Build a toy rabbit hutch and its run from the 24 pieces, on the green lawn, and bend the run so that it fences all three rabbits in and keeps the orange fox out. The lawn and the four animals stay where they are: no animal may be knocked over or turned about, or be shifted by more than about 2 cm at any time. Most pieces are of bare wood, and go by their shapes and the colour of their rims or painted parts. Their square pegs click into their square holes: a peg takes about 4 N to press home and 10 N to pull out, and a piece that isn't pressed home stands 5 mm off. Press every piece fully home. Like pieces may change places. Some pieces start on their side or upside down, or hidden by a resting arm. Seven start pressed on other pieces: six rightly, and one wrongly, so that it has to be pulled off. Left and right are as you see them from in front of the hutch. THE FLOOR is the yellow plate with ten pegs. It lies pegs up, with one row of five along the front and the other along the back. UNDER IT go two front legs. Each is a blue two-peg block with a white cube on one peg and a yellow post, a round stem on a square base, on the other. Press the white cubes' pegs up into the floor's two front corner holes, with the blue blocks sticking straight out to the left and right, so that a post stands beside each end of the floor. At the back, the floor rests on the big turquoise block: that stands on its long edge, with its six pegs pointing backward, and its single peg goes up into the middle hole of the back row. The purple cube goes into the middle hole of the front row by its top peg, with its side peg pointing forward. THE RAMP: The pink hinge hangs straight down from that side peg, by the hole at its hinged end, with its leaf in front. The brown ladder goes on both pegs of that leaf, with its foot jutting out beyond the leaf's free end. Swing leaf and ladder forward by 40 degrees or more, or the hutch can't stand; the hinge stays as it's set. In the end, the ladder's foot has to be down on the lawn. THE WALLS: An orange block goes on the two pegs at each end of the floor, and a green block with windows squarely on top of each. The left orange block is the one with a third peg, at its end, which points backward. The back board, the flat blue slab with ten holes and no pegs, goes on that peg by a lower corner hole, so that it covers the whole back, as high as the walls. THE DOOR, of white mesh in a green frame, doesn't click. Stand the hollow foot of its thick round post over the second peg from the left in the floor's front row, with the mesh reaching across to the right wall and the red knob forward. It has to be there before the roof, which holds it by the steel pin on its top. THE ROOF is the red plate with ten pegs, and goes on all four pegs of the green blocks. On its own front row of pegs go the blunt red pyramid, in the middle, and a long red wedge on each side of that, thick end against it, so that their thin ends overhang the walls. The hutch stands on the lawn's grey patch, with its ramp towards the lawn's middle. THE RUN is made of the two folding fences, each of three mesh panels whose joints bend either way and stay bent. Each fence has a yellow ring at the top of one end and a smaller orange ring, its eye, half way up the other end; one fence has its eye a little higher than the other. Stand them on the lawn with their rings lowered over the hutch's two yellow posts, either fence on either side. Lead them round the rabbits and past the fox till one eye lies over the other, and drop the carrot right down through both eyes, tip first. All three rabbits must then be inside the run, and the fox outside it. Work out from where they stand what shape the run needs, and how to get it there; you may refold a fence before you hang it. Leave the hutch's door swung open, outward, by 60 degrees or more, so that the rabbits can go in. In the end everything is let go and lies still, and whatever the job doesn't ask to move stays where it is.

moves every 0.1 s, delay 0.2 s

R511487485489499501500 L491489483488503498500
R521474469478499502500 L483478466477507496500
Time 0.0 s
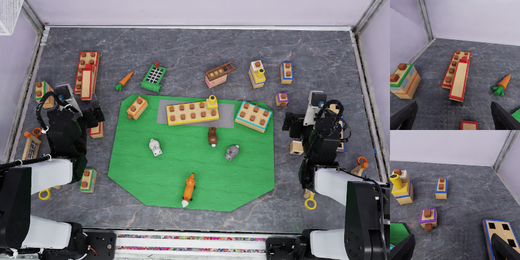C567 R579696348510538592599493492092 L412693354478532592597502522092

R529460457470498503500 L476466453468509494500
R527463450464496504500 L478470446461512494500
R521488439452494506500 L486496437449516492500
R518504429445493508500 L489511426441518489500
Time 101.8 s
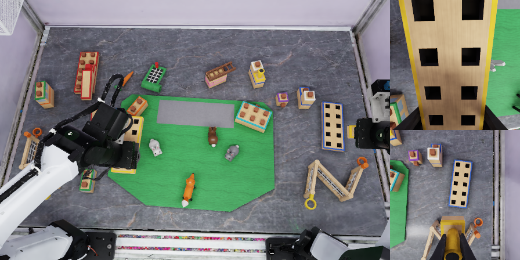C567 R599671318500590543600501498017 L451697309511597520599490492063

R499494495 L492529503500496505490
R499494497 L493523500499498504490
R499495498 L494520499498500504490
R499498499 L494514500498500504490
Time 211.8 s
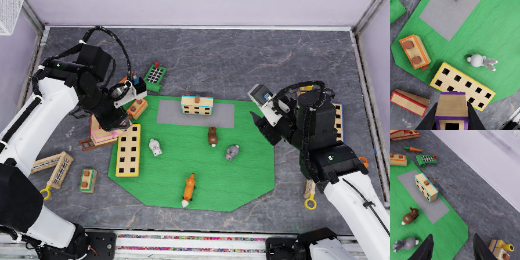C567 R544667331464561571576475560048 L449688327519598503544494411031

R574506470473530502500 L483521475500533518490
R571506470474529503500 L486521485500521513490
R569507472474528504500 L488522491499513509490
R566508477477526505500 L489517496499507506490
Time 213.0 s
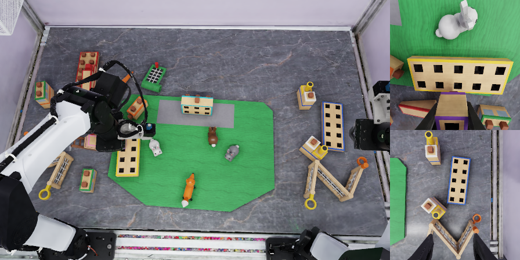C567 R599670316501591541600501496048 L444698320501600503505503400031

R500496499 L497502497
R500497500 L498502497
L499502497
L500501498
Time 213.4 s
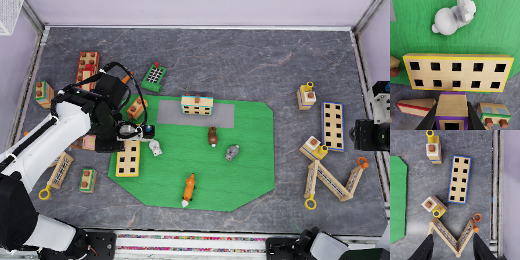C567 R599669316501591541600500497048 L444698319500600503504503400031

hold
hold
hold
hold
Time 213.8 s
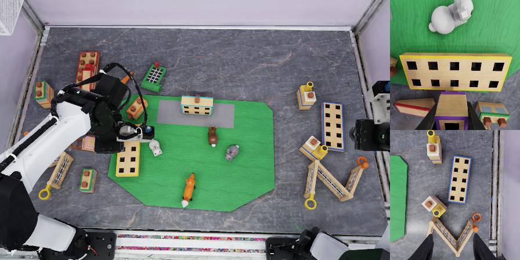C567 R599669316501591541600500498048 L443698319500600502504502400031

L502504501499501499490
L504508502
L504511501
L504512502
L504508503
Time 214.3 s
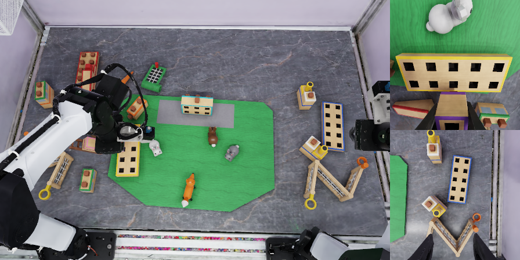C567 R599669316501591540600500498048 L443699318499600500504500400031

L504504504502500498490
L504502505503500498490
L504501504
L504501503
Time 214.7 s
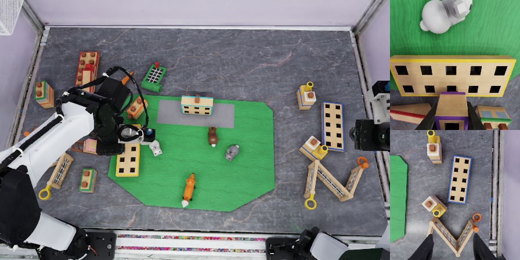C567 R599669316501591541600500498048 L443702318499600499504499400031

L504500504
L504499503
L503499502
L503499501
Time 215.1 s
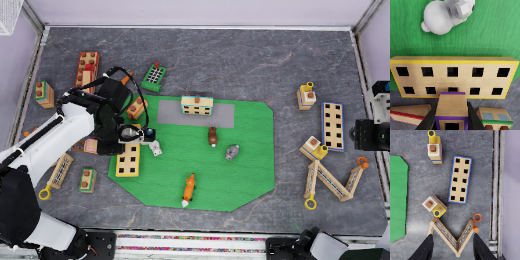C567 R599669316500591541600500498048 L443702319499600500504500400031

L502499500
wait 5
L502498499
L502498499
hold
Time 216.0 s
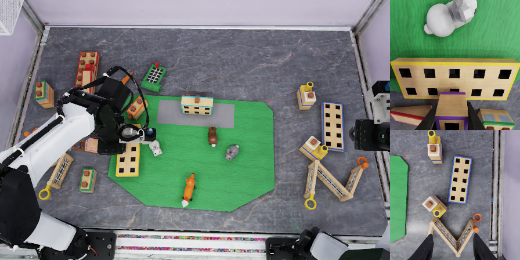C567 R599669316500591541600500498048 L444702319500600501503501400031

L499499500
L498499501
hold
hold
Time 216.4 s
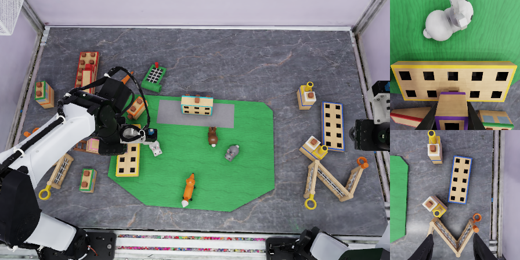C567 R599669316500591541600500498048 L445702319501600501503501400031

hold
hold
hold
hold
hold
L497500501
L496500501
L497500501
L498500501
L498500501
L498500501
L498500500
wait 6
L500503500
L500505500
L500507500
L500508501
L498512496497500501490
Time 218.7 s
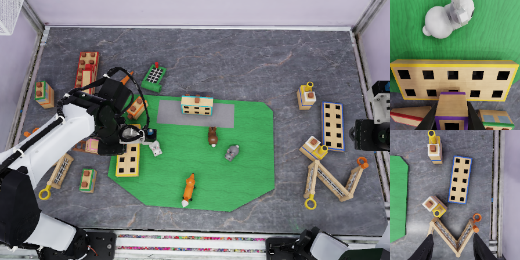C567 R599669316500591541600500498048 L444703319500600501503501400031

L497516492495500501490
L498514492495500501490
L498512493495500501490
L499508497497500501490
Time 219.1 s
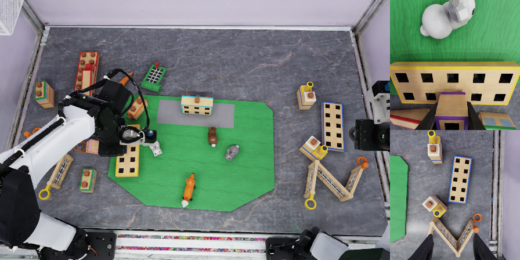C567 R599669316500591541600500498048 L444704319500600501503501400031

L500505501499500500490
L500505501
L500505501
L500505501
L500505501
L500505501
L500505501
L500505501
L500505501
L500505501
L500504501
L500502501
hold
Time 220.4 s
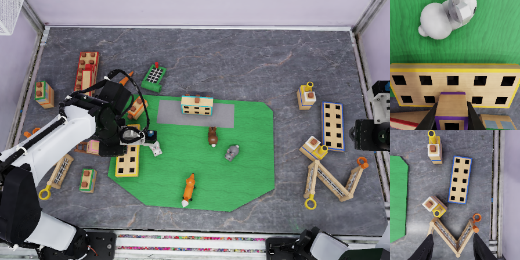C567 R599669316500591541600500498048 L444705319501600501503501400031

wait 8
L500492500
L500482500
L500482500
L500483500
L500487498
L500489497
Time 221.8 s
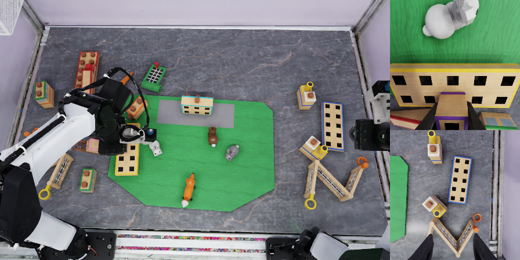C567 R599669316500591541600500498048 L444703320501600501503501400031

L500489497
L501489498
L501490499
L501492499
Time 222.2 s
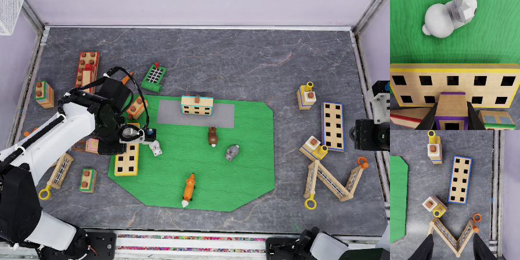C567 R599669316500591541600500498048 L444703319500600500503500400031

L501494499
L501495499
L501496500
L501498501
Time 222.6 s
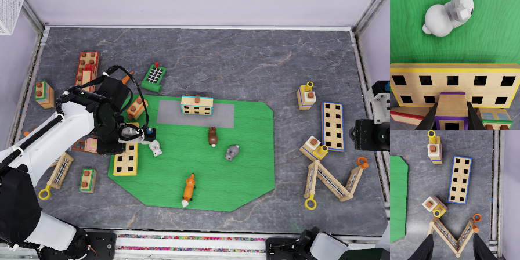C567 R599669316500591541600500498048 L444701319500600499503499400031

hold
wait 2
R477490499509499512505 L500486495499499500490
R454480499519498523505 L499471490497498500490
R427466492526495537510 L505452495502491496490
